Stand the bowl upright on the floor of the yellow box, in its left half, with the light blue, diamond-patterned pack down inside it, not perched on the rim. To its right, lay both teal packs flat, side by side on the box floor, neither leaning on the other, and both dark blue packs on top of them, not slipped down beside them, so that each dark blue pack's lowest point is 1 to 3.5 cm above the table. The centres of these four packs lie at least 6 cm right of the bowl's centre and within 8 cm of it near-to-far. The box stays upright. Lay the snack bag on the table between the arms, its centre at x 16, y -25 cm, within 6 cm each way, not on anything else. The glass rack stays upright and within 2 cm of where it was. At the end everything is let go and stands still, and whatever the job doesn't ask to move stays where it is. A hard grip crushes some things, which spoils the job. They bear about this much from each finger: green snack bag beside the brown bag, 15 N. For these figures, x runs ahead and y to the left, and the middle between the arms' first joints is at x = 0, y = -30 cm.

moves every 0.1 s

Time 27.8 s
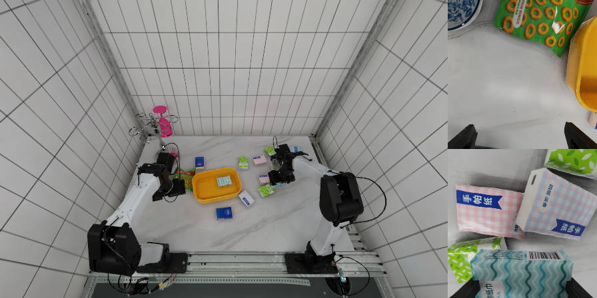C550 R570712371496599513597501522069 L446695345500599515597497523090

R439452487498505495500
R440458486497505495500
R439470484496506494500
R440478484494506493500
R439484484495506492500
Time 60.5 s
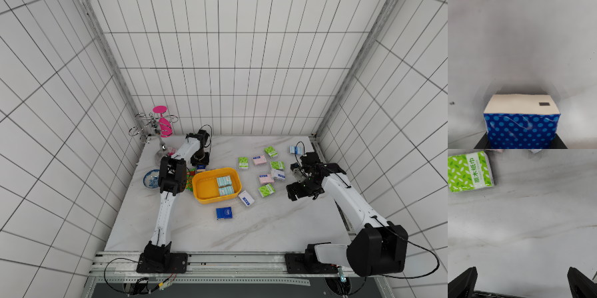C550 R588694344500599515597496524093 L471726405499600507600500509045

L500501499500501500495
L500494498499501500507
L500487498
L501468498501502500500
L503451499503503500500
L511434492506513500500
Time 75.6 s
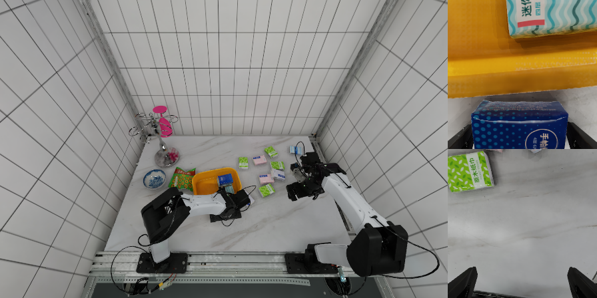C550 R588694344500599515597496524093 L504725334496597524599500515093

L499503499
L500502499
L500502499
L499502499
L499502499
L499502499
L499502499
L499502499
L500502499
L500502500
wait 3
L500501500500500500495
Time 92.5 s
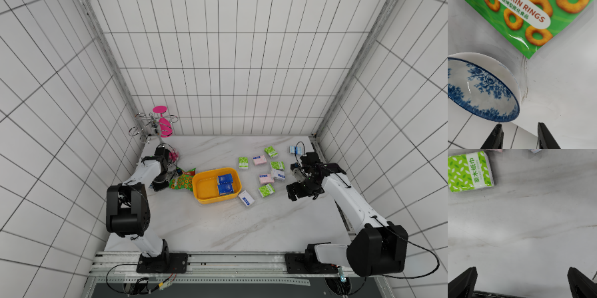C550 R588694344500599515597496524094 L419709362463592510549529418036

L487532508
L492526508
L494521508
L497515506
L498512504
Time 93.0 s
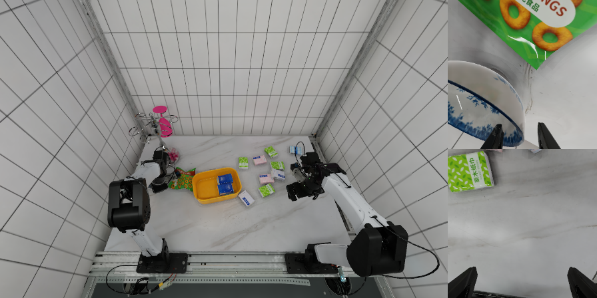C550 R588694344500599515597496524094 L416715364463592511548529417036

L500510502
L500509500
L500509499
L500509499497500498500
L500509499497500498500
L500509499497500498500
L500509499
L500509499
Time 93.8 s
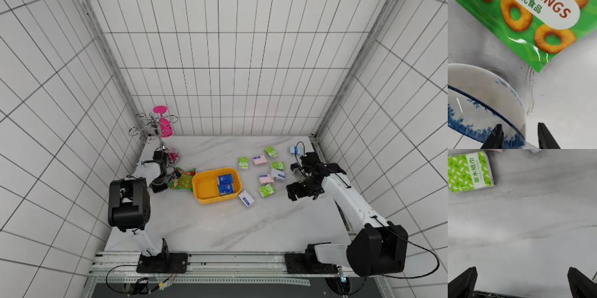C550 R588694344500599515597496524094 L416716364463592511547529417036

L501507499
L501505500
L501504500
L501504500
L501504500
L501504500
L501504500
L501504501
L501503501
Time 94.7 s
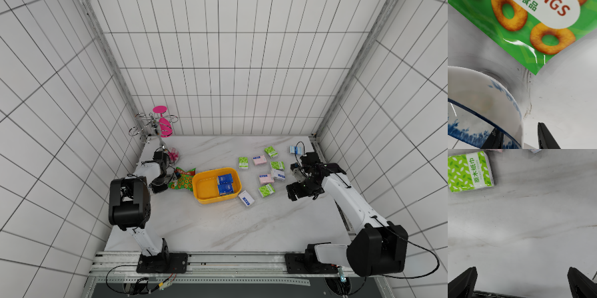C550 R588694344500599515597496524094 L416717364463592509548528417036

hold
L500499502
L500499502
L500499502
L501499502
L501499502
L501499502501500500491
L500499502501500500491
L500499502501500500482
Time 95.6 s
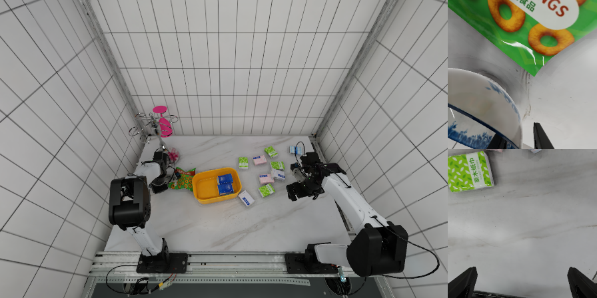C550 R588694344500599515597496524094 L416718364463593509548527417024

L501499502501500500483
L501499502501500500486
L500499502501500500490
L500499501500500500493
L500499500500500500494
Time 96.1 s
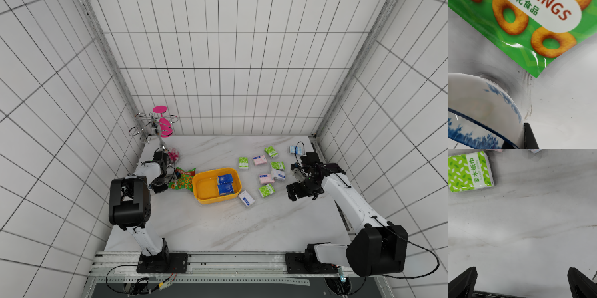C550 R588694344500599515597496524094 L416718365464593510548528417007

L500499500500500500495
L500499500500500500495
L501492496
L503485491
L508469480
L513452471
L531439469503496501495
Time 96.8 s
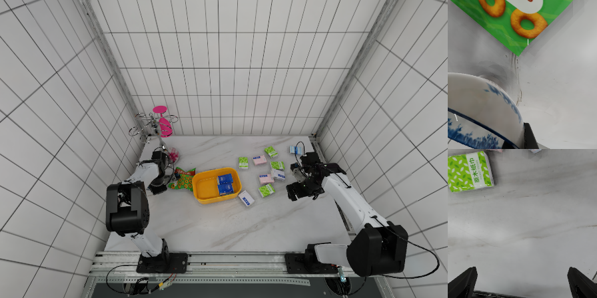C550 R588694344500599515597496524094 L418711359465593508548525416007

L548437468503493501495
L567448478502490501495
L574459485501485502495
L576470491501481503495
L576479495500478503495
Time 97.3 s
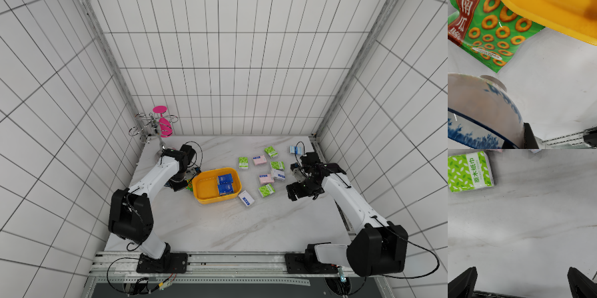C550 R588694344500599515597496524094 L446695355467594509550525417007

L574484496503476502495
L575484497507477500495
L574485497511478496495
L573487498513480493495
L559498498509482495495
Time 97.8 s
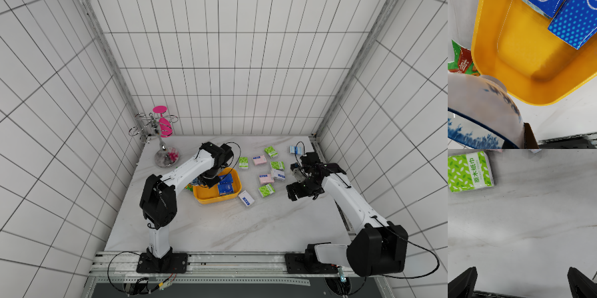C550 R588694344500599515597496524094 L480692357470595510565528429007

L547507498505483497495
L525514498501487501495
L509515497498490503495
L500506497499494503495
L499498498501496502495
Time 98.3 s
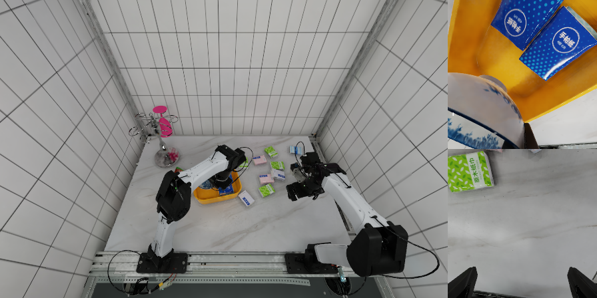C550 R588694344500599515597496524094 L492698357470595506574527438007

L498494498502497502495
L498493499502498502495
L498493499502499502495
L498493499
L498493499
L498493499
L498493499
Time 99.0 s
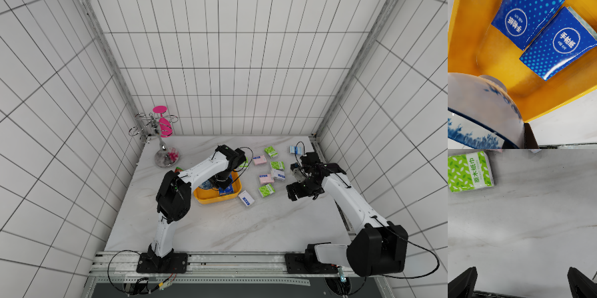C550 R588694344500599515597496524094 L493698357470595506575527439007

L497493499
L496495500
L497496500
L497496501
L497496501
L498496501
L498496501
L498496501
L498496501
L498496501
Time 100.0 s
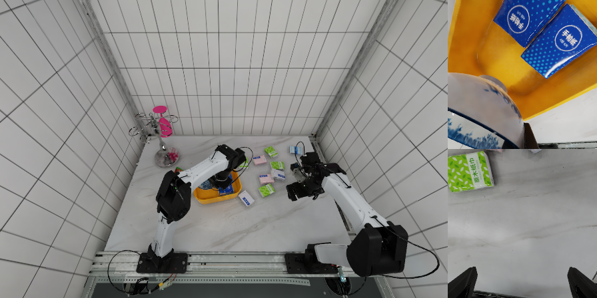C550 R588694344500599515597496524094 L492698356470595505575527440007

L498496501
L499497501
L499497501
L500497500
L500506500499500501495
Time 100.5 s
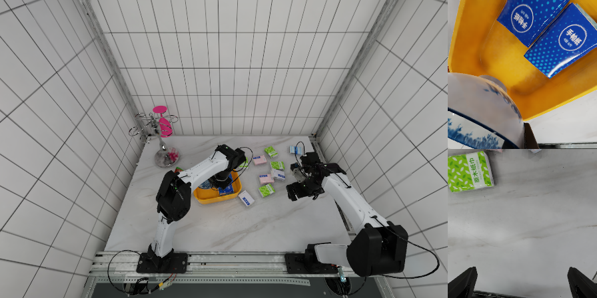C550 R588694344500599515597496524094 L491697357468595506575529440007

L500515500497499502495
L500533500492499505495
L500550499488498508495
L500554499490498507495
L501548499494498503495
L501534499
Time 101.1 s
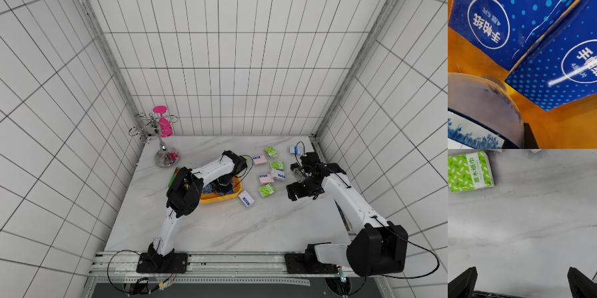C550 R588694344500599515597496524094 L491712357461592498573530438007

L501527499
L500521498
L499516497
L498513496497499500495
L498511495497499501495
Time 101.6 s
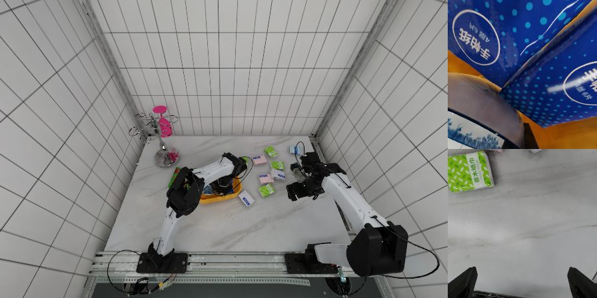C550 R588694344500599515597496524094 L492715357462593499573529439007

L497511495496499501495
L497511495496499501495
L497511495496499501495
L497511495496499501495
L497511495496499501495
L497511495496499501495
L497511495496499501495
L497511495496499501495
L498510495497499501495
L498508495497499500495
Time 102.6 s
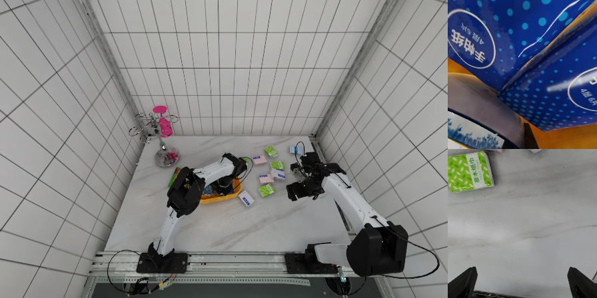C550 R588694344500599515597496524094 L492716357461592499573530438007

L498507495
L498507495
L498507495
L498507495
L498507495
L498507496
L499507496
L499506496
L499506497
L499506497
L499505496
L499505496
L499505496
R503501507501501500500 L499505497498499500514
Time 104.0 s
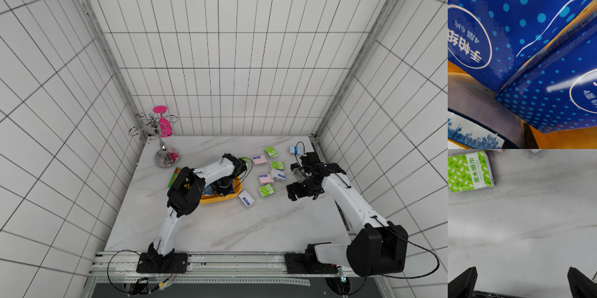C550 R588694344500599515597496524094 L492716357461592498573529438008

R505502515502502500500 L499505497498499500511
R511505533504505500500 L501498495498499500508
R514506550507507500500 L502491494
R519507570511509500500 L496476491499500498506
R522507582513510500500 L490462489500500495506
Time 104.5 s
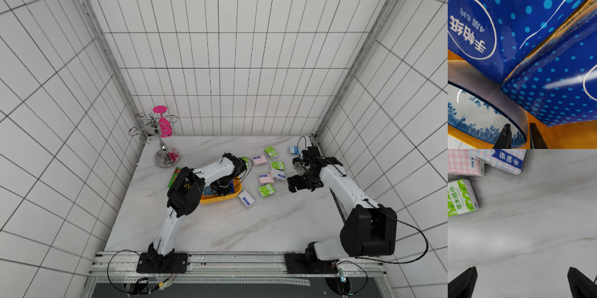C550 R593697357502598518599496515094 L491714356461592497573530439021

R524506589515511500500 L470450485503500490521
R525506592516512501500 L453443481505501486518
R526506591516513501500 L436450481506502483529
R526507591516513501500 L434461486507503480520
R526508590516513502500 L438481488507506479529
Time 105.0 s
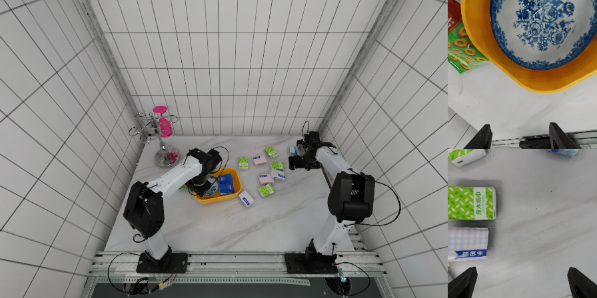C550 R603702390505595532600495500094 L467694348475597505580523445063

R527509589515513502500 L443494489508508479519
R526511585514513502500 L455503493508510480521
R525513581513512503500 L466506497509511482512
R520518566511510503500 L482505504508512485511
R516522553508508502500 L491504506507511487505
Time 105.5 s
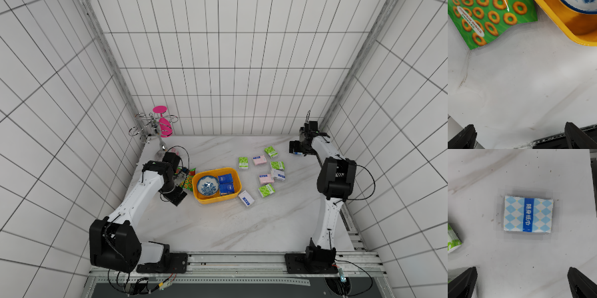C550 R613708420508590544599498486094 L445694342491599510583513446092

R510521535505505502500 L502502508506510490500
R506519525504503501500 L506501508505508492500
R504512515503502501500 L509500507505507494500
R503505512504502500500 L508499507504505495500
R503501511504502500500 L507499506504504495500
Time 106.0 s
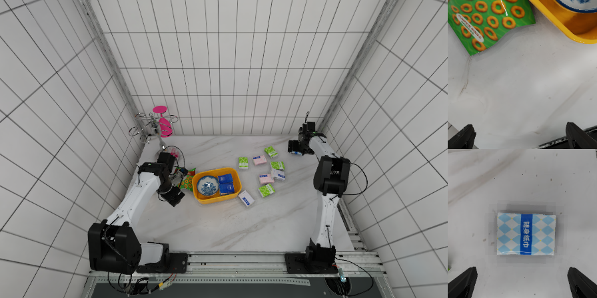C550 R614714425508589545599499483094 L444694343495599512580511442093

R503501510504502500500 L507499505504503495500
R503502509503501500500 L507499505504503495500
R503502509 L507499505504503495500
R503502508 L507500505504503495500
R503502508 L507500505504503495500
R503503508 L507500505504502495500
R503503508 L507499505504502495500
R503503508 L507499505504502495500
R503503508 L507499505504502495500
R503502508 L507499505504502495500
R502503507 L507499505503502495500
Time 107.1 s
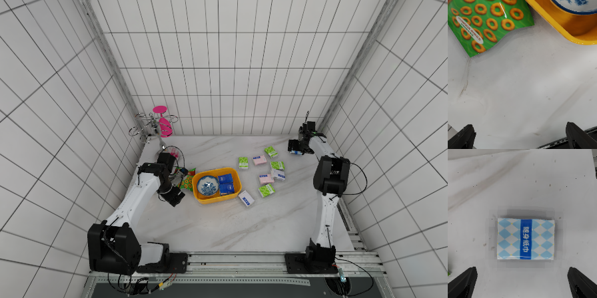C550 R614713427508588546599500483094 L445694343496599513580511441093

R502503505 L506499505503502496500
R501502503 L504500504502502497500
R501502503 L502500503502502498500
R501502503 L502500502
R501502502 L501500502
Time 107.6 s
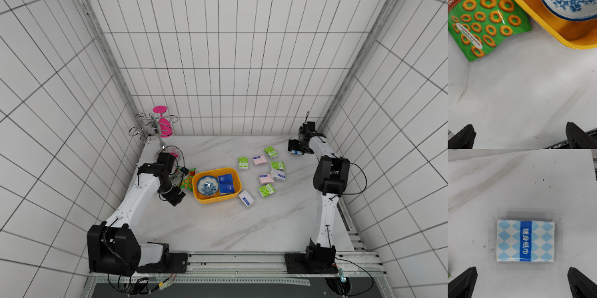C550 R614714427508588547599500483094 L446694344498599515580510440093

R501502502 L501500502
R501502502 L501500502
R501502502 L501500502
R501502502 L501500502
R501502502
R501502502
R501502502
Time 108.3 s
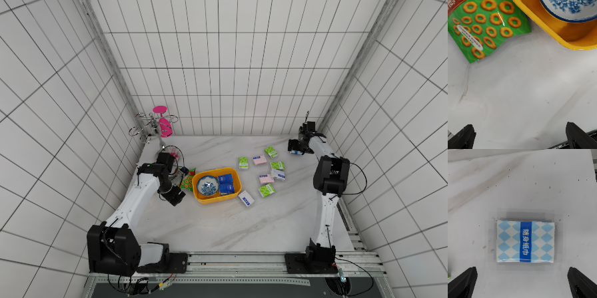C550 R614714427508588547599500483094 L446694344499599515579510440093

R501502502
R501501501
R501501501
R503507508
R506513514501501501500
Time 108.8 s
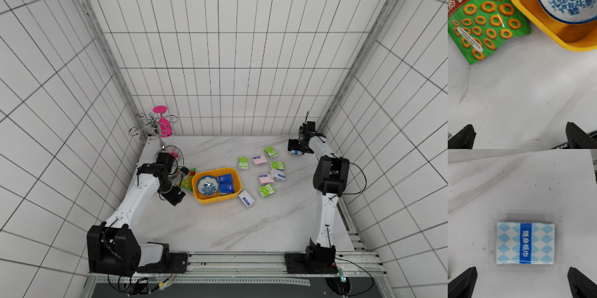C550 R615714429509587548598500483094 L446694344500599516579510440093

R507524519
R507533518
R504530515
R502523512
R500510507
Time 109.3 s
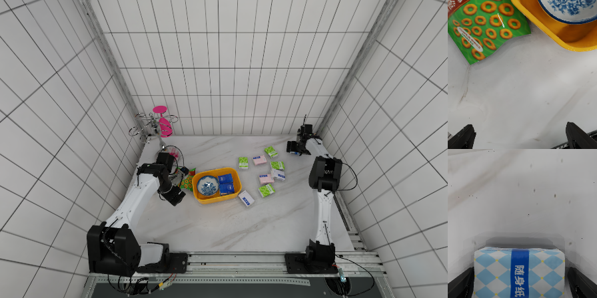C550 R617725434509588547598500482094 L446694344500599516579510440093

R499500504
R498499501
hold
hold
hold
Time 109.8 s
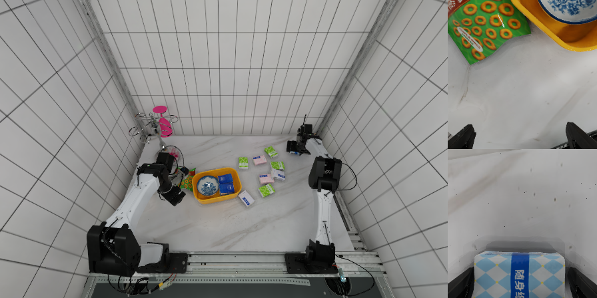C550 R617725435509588547598500482094 L446694344500599516579510440093

hold
hold
hold
hold
hold
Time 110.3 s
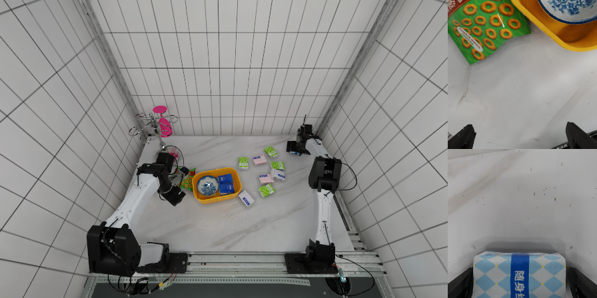C550 R617725435509588548598500481094 L446694344500599516579510440093

hold
hold
R500499499499500500495
R500499499499500500495
R500499499499500500494
R500499499499500500494
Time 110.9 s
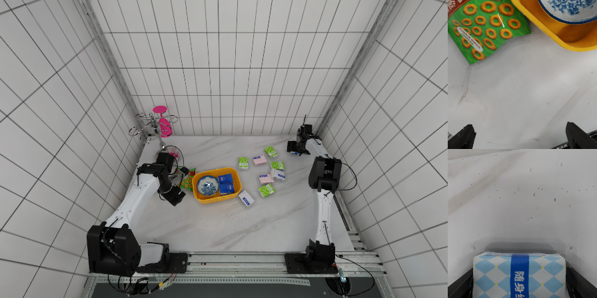C550 R617725435509587548598500481086 L446694344500599516579510440093

R500499499499500500494
R500499499499500500494
R500499500499500500494
R500499501500500500494
R500499502501500500494
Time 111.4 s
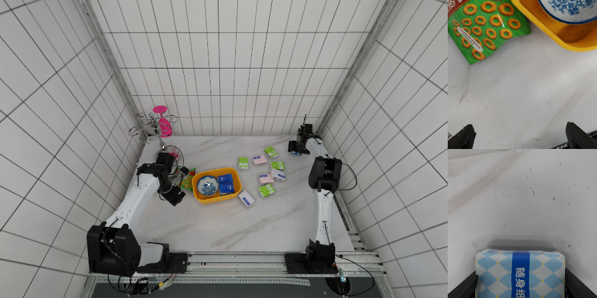C550 R617725435509588547598500481076 L446694344500599516579510440093

R500501501500500500494
R500502501500500500494
R500501501500500500494
R501501501500500500494
R501501502501500500494
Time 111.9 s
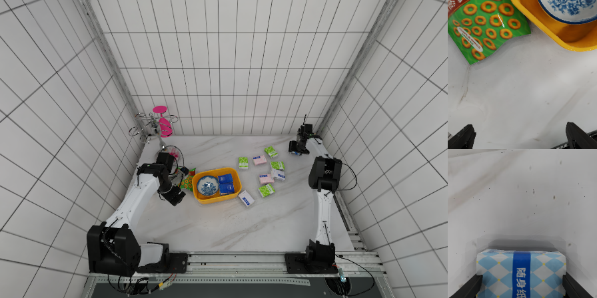C550 R617725434509588546598500481069 L446694344500599516579510440093

R501501502501500499495
R500501502501500499495
R500494502501500499507
R501486502
R496470499501499499500
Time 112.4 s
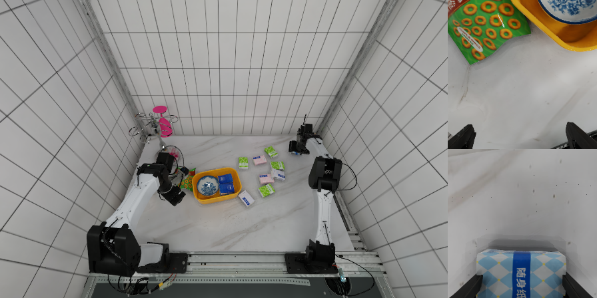C550 R617724434509588546598500481069 L446694344500599516579510440093

R490454498502498499500
R470448487500493499500
R449440478499489498500
R431440470499485497500
R423448466498483497500
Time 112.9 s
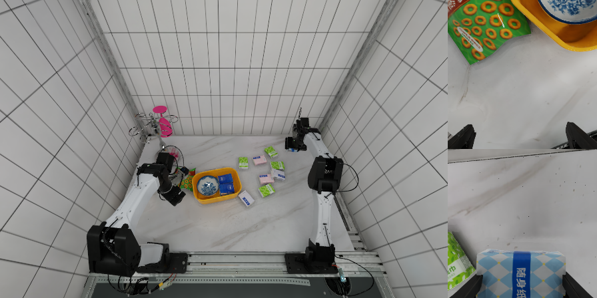C550 R606711429505590543599500488069 L446694344500599516579510440093

R424462462497482497500
R430473461496483496500
R434478459496484496500
R435475460497484496500
R433473460498483497500
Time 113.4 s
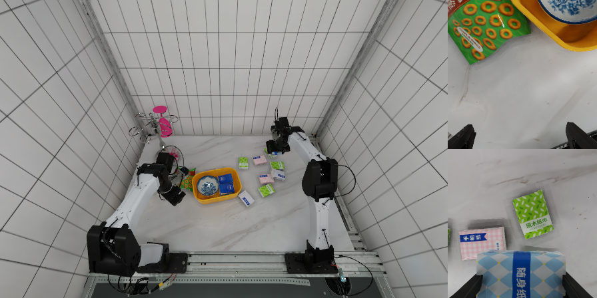C550 R571700413496593537599499514069 L446694344500599516579510440093

R433472460498483497500
R433476459498483497500
R434480458498484497500
R434483458499484498500
R433483459500484498500
